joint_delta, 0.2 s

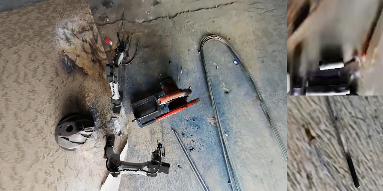R joints 2 115 104 -62 -18 -82, 450 -145 149, 27 31 -91, 96 -9 26, 31. L joints 91 123 97 -42 -6 -17, -25 714 60, -12 38 -92, 95 32 1, 19. Camera 273 96 1194, -3 20 -98, 99 16 0

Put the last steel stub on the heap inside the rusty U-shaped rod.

R500500500500500500501 L501522504478507487481
